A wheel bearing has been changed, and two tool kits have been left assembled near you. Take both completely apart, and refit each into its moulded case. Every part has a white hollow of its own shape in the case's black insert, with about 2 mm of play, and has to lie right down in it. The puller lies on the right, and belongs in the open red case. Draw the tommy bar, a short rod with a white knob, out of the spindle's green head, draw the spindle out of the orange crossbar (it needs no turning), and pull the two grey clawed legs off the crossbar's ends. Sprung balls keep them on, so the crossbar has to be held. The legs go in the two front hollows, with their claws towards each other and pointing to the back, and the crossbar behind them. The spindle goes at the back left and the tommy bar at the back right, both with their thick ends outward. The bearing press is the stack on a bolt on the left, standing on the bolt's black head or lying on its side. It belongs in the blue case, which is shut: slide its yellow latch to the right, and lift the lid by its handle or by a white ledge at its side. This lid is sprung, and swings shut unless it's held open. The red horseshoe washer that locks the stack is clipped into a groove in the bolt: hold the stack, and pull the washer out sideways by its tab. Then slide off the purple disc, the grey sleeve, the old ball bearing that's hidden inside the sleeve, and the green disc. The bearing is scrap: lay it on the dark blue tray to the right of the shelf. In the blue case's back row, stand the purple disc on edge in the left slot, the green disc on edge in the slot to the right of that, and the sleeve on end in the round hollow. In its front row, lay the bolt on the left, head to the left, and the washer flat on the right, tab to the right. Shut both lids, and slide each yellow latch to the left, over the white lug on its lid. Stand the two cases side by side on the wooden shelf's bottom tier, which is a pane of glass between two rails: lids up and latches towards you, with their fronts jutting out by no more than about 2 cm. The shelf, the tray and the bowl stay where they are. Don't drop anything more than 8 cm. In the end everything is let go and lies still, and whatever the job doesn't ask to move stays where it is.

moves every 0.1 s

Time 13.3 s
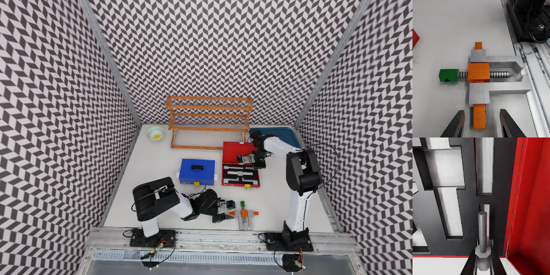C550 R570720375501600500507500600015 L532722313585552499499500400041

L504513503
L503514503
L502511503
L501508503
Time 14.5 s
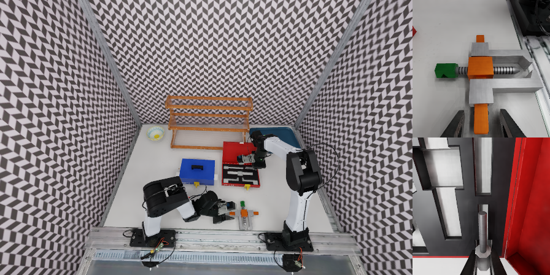C550 R570720376501600501506499600015 L532727313585552500500500400041

L501498500
hold
hold
hold
hold
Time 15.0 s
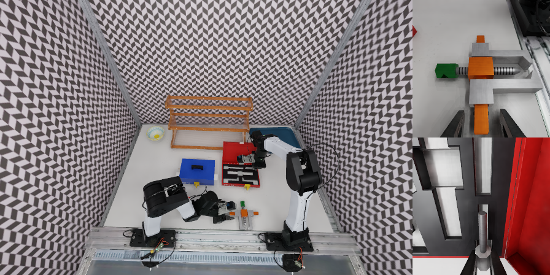C550 R570720376501600501506499600015 L532727313585552501501500400041

R499500500501500501490 L501499500500500500465
R498500500 L501499500500500500465
R498502500 L501499500500500500484
R498503501 L501499500500501500494
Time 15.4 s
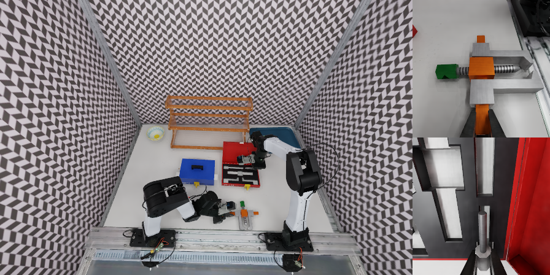C550 R570721375500600501506499600015 L532727314585552501501500400014

R499502501 L500493500500501500494
L500487500500501500493
L499479499500501501490
L499471499500501502490
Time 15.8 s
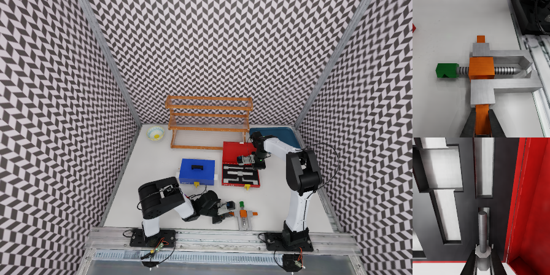C550 R570722375500600501506499600015 L531726313584555500501499400014

L504466501501500498490
L509464503503501495490
L511471504503501494490
L511477505503501494490
